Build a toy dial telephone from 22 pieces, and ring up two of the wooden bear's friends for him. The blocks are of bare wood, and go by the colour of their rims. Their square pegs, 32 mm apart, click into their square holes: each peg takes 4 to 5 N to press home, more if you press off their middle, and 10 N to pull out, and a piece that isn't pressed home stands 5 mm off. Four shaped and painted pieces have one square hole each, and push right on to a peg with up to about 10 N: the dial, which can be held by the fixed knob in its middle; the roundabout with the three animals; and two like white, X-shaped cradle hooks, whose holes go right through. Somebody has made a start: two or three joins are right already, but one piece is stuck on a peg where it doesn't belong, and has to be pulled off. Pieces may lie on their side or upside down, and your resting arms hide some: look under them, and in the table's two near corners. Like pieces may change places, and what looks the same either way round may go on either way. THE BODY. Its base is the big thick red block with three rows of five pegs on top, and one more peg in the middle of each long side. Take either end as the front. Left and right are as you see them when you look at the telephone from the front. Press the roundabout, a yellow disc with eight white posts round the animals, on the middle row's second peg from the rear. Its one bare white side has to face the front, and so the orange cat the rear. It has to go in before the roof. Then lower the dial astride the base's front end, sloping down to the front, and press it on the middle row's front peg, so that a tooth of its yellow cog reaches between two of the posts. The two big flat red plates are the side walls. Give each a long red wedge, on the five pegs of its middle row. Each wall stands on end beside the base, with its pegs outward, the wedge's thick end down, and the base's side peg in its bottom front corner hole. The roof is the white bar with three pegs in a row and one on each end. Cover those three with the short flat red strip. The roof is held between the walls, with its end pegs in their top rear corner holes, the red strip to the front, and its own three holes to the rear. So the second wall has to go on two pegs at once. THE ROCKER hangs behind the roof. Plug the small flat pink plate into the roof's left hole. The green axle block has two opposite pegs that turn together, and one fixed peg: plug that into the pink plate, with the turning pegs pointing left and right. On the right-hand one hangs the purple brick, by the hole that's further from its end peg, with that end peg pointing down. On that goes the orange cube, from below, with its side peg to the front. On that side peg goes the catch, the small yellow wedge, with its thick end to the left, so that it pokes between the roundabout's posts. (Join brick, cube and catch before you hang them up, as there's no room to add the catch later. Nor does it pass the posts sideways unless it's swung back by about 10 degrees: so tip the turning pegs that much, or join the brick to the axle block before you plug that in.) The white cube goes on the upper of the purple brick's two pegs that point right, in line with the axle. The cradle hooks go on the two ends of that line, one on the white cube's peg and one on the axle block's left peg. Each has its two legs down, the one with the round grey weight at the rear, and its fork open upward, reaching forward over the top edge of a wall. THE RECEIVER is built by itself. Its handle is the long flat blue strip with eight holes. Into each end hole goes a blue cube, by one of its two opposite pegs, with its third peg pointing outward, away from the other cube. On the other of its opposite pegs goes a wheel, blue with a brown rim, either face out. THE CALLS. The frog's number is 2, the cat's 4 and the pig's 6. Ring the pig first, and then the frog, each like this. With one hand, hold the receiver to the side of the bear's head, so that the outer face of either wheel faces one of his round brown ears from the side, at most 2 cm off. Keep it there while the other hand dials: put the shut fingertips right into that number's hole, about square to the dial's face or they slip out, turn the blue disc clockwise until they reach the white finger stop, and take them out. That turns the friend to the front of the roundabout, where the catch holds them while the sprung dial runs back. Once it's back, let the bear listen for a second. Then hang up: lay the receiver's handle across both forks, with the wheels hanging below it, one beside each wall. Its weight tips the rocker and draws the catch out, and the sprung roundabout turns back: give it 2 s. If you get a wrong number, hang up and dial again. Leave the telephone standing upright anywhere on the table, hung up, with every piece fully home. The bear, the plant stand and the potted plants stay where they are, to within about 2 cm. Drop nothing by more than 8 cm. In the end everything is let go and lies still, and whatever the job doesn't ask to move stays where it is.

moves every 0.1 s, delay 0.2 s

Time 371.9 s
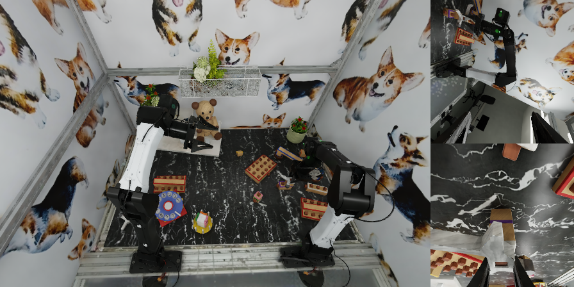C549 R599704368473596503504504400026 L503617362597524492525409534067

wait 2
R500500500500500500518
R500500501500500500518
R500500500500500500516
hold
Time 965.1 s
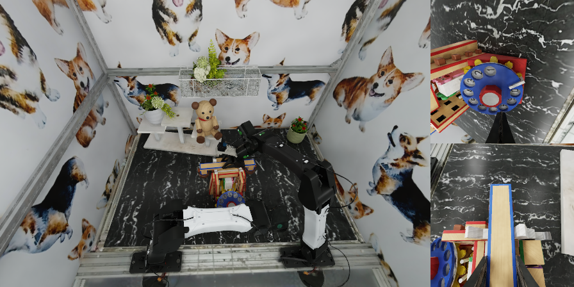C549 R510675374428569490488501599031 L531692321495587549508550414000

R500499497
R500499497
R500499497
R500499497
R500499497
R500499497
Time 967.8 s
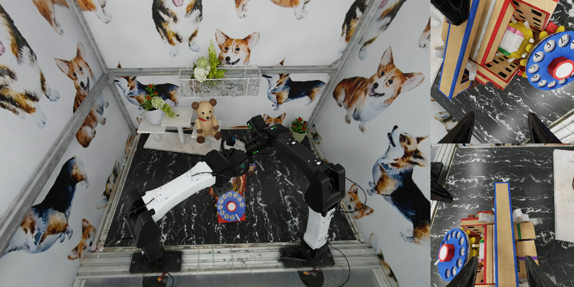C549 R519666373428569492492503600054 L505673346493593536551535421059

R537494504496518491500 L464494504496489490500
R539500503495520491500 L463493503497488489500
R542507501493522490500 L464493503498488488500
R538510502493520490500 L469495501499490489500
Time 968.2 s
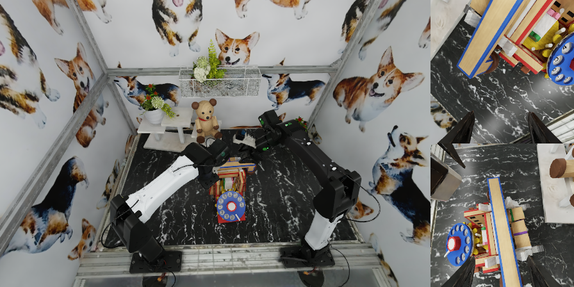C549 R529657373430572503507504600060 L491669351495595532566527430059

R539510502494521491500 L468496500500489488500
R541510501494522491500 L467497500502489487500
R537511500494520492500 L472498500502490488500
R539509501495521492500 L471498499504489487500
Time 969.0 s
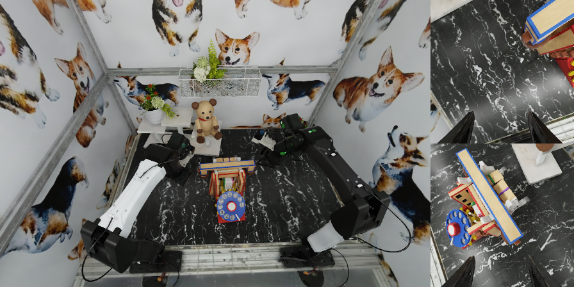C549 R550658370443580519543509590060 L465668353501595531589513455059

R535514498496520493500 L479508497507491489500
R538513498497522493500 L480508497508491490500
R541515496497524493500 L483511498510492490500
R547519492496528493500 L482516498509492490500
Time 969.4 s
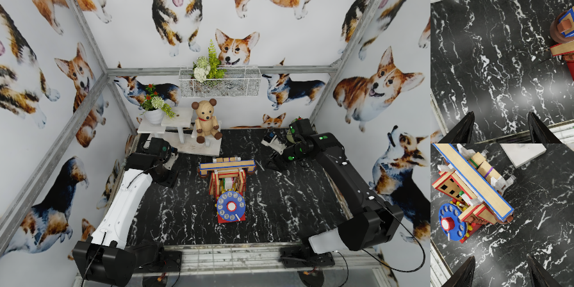C549 R559659367450583526559509580060 L455671351504594534595507470059

R549519492497530493500 L483516499509492491500
R547520492498530493500 L492511503509496493500
R544522492498529493500 L498507504509499494500
R534519497499522494500 L501502506508501495500
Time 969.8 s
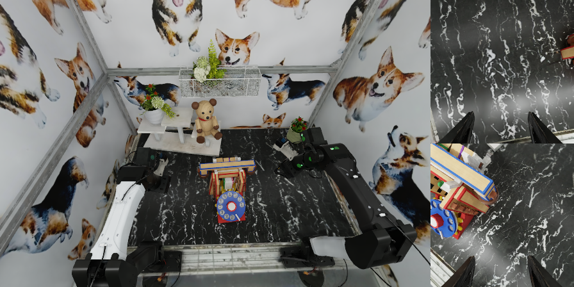C549 R571663361461586534577509564060 L447677348506592538598502481059

R530517499500520494500 L503499506507501496500
R527516502500517495500 L504497506506502497500
R526517501500517495500 L504498504505502497500
R521512503500513495500 L504499503505502498500
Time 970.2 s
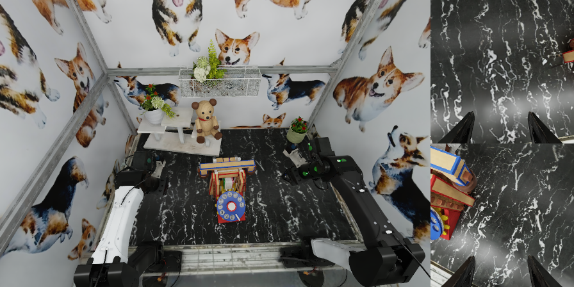C549 R580668357472587539588508547060 L446679348507591541599500484059

R518511504500511496500 L504499503505502498500
R517510505500510496500 L503499503505502498500
R517511504500510496500 L503498503505501498500
R516510503500509496500 L503498502504501498500
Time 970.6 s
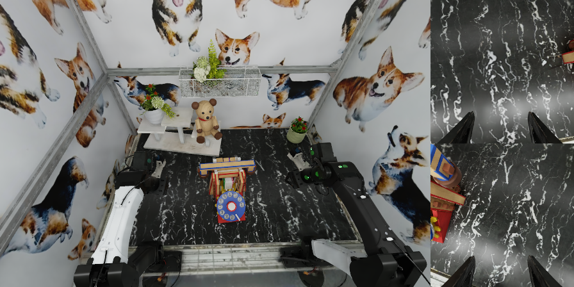C549 R584671355477588541592506538060 L446679349507591541599499483059

R515508504501508496500 L503498502504501498500
R515509504501508496500 L503498502504501498500
R515510504500508496500 L503498502504501498500
R514509504500507496500 L503498502504501498500
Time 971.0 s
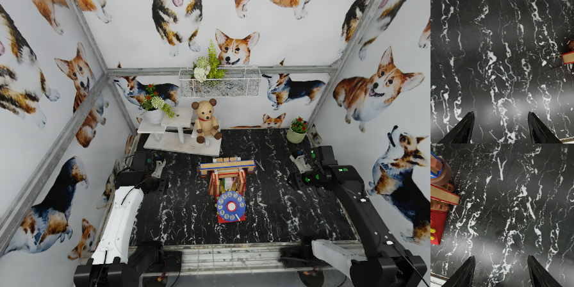C549 R586673354480588543594506533060 L446679349507591541599500483059

R513507505500506497500 L503498502504501498500
R511505506500505497500 L503499502504501498500
R510504507500504497500 L503499502502501498500
R509504507500504497500 L501500502
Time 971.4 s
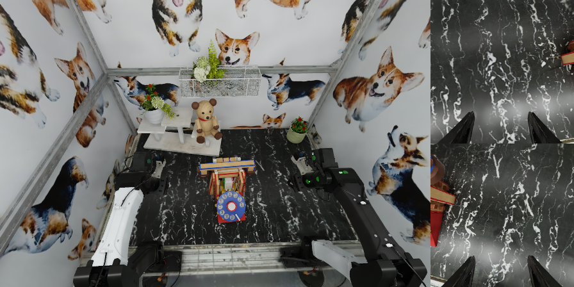C549 R587675353482588543595505530060 L447679349508590543599499483059

R509504506500504497500 L501500502
R509504506500504497500
R508504506500504497500
R509504506500504497500
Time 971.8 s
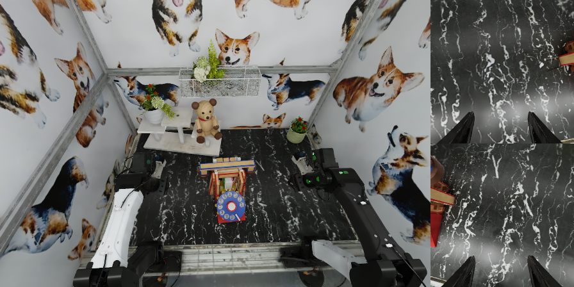C549 R588675353482588543595505529060 L447679349509589544598498482059

R509504506500503497500
R508504506500503497500
R508504506500503496500
R508504506500503497500
R508504506500503497500
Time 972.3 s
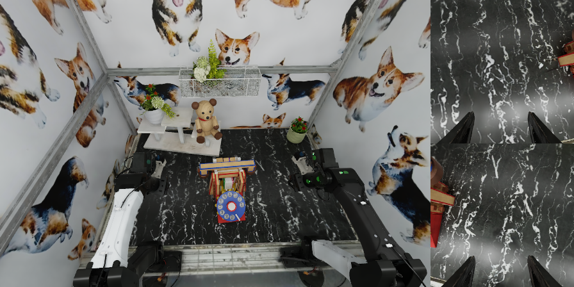C549 R588675353482588543596505529060 L447678349510589544598498482059

R508504506500503497500
R508504506500503497500
R508504506500503497500
R508504506500503497500
R508504506500503497500
R507504505500503497500
R505504504499502498500
R503504502
R502503501
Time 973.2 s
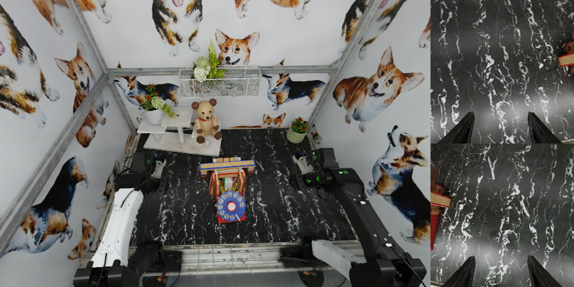C549 R589675354484588545596503528060 L447679349510589544598498482059

R502502501
R502502501
R502502501
R501502501
R501502501
R501502501
R501502501
R501502501
R501502501
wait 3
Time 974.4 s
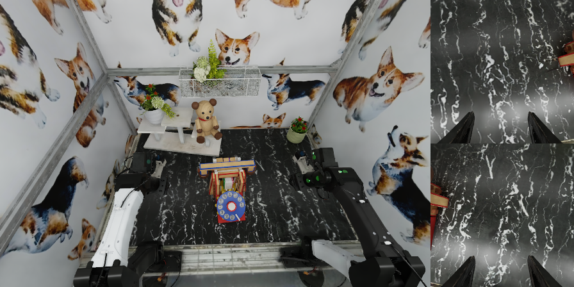C549 R590676354485589544596503527060 L447679349510589544598498482059

hold
hold
hold
hold
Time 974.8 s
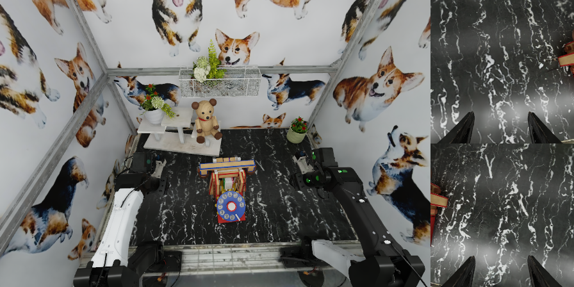C549 R590676354485589544596503526060 L447679349510589544598498482059

done
